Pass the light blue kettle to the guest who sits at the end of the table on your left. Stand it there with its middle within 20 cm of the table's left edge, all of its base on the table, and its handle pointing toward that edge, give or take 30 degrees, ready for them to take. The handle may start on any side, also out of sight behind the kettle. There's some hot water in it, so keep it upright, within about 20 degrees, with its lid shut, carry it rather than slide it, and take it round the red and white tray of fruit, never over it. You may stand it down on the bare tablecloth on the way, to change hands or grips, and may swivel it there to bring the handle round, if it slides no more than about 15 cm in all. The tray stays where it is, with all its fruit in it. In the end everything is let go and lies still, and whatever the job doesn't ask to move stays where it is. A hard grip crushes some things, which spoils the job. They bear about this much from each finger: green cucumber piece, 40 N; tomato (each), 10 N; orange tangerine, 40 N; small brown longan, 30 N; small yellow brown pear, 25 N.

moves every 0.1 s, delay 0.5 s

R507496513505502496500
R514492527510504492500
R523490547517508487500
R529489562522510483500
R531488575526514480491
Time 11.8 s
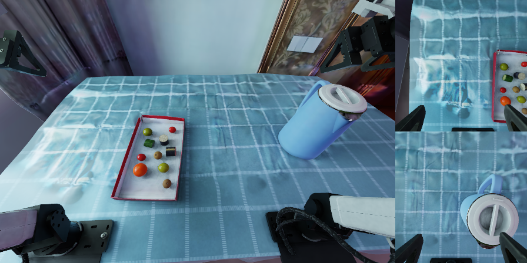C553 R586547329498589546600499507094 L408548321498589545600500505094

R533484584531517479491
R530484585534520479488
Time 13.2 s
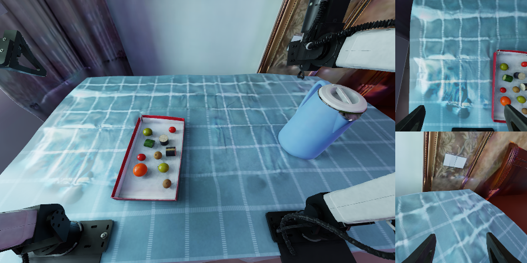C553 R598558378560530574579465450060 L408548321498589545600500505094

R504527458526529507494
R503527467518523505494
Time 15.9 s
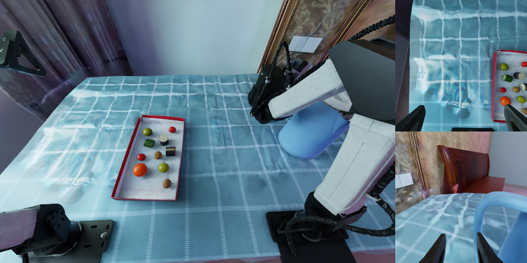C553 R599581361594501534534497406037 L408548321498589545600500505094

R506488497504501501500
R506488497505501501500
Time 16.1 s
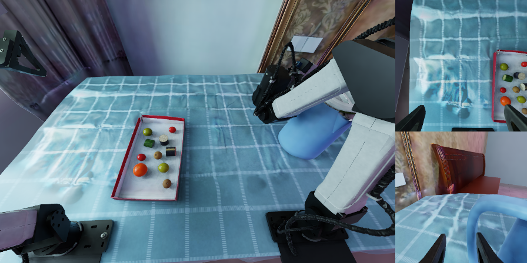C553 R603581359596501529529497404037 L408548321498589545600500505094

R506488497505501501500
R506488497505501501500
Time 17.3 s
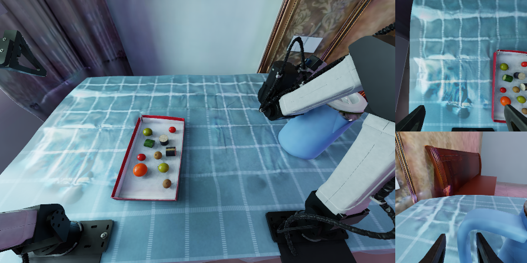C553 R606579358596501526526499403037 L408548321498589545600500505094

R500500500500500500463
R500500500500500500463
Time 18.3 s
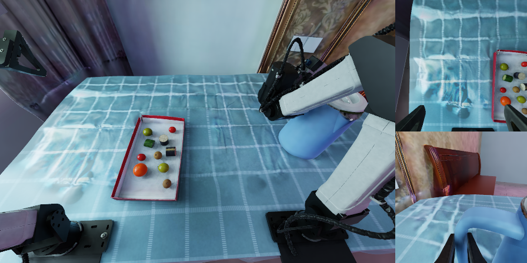C553 R607579357597501526526500403015 L408548321498589545600500505094

R444495511502458499490
R442496502501459499490
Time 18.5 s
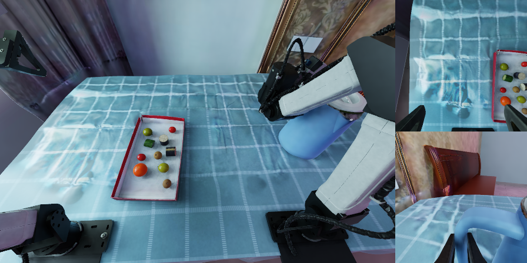C553 R607579357597501526526500403015 L408548321498589545600500505094

R445496495501462499490
R454497488500468499490
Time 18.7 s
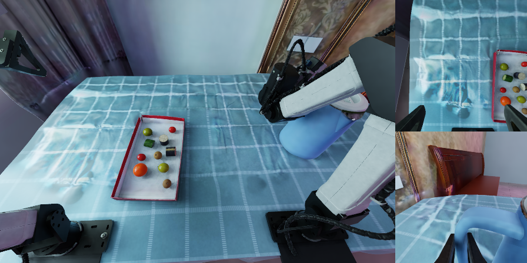C553 R606579358595501533533500405015 L408548321498589545600500505094

R463498484499474499490
R478499483499485499490
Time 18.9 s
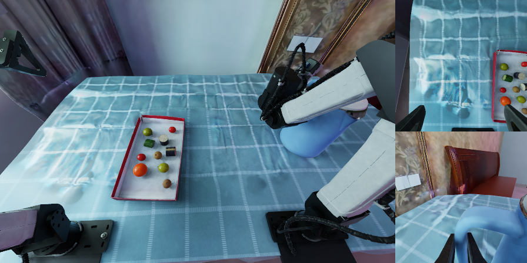C553 R600579359587502549549500413015 L408548321498589545600500505094

R490499484499494499490
R496499490500499499527
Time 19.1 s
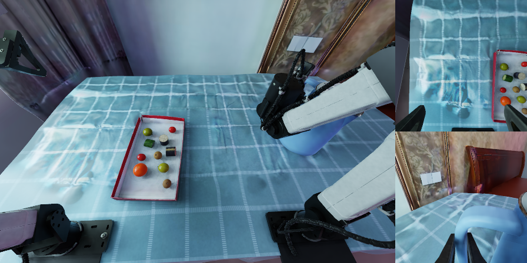C553 R592579358575502566566500425015 L408548321498589545600500505094

R498499493500501499527
R500498495500501499520
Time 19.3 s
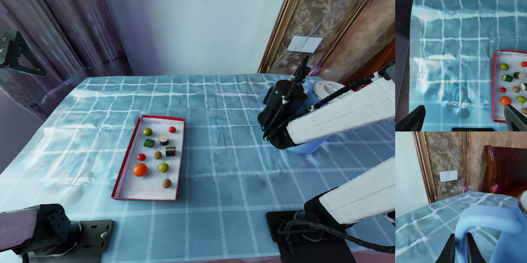C553 R585579356562502578578500438014 L408548321498589545600500505094

R500497496
R500496496
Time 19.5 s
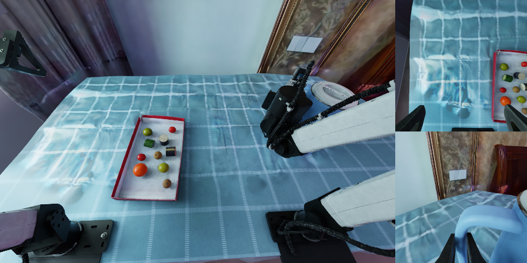C553 R582579354555502583583500445014 L408548321498589545600500505094

R499496497
R499496497
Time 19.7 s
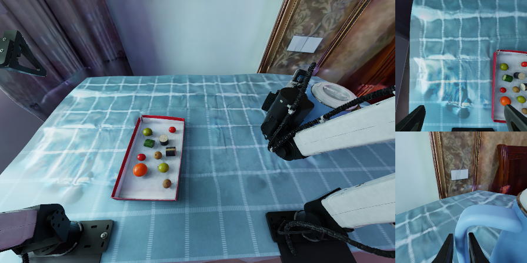C553 R581580353554503584584499446029 L408548321498589545600500505094

R500497498
R501498499
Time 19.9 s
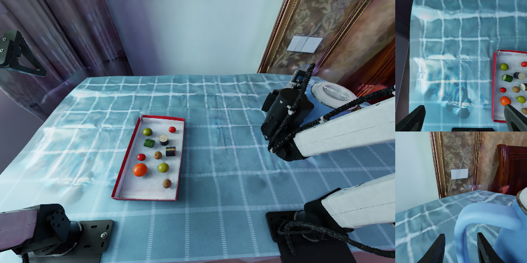C553 R581580352554503584584498446039 L408548321498589545600500505094

hold
hold
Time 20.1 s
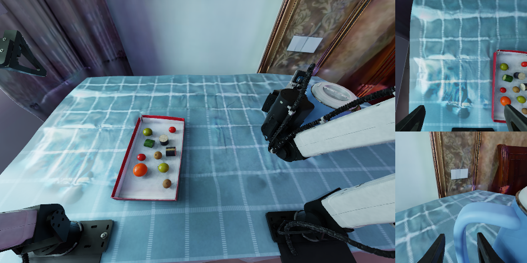C553 R581580352554503584584498446039 L408548321498589545600500505094

hold
hold
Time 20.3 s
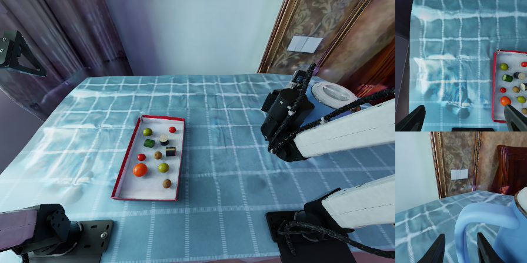C553 R581579352554503584584498446039 L408548321498589545600500505094

R505509497495505500500
R510519495490510500500
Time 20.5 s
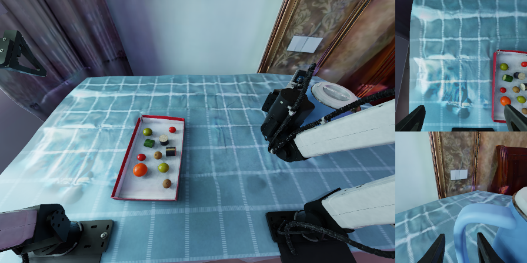C553 R581579352555502584584499446039 L408548321498589545600500505094

R513526494486516500500
R513528496484519501500
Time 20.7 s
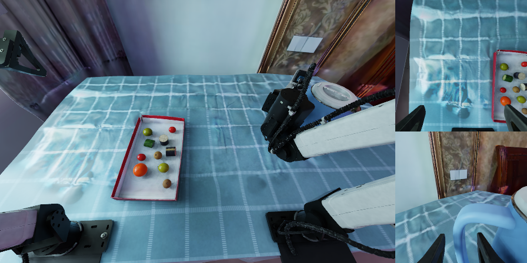C553 R581579352555502584584499445039 L408548321498589545600500505094

R513521503486521503500
R515520506486521503500
R514515512490517504500
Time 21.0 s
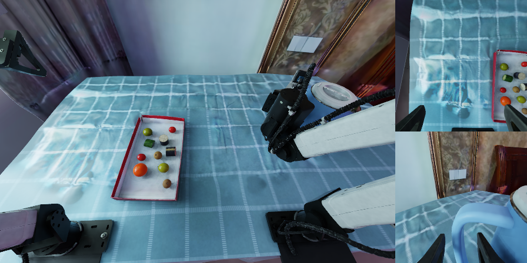C553 R582580351557504582582497444039 L408548321498589545600500505094

R513512517493513504500
R513507516497509503500
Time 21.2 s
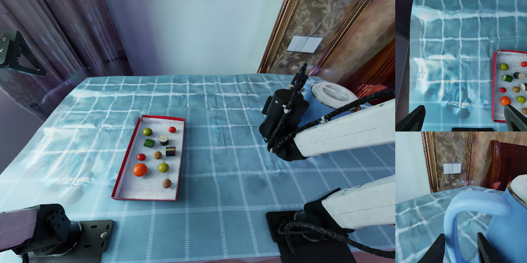C553 R583583350561509578579493439039 L408548321498589545600500505094

R511501516501506502500
R507501510501504501500
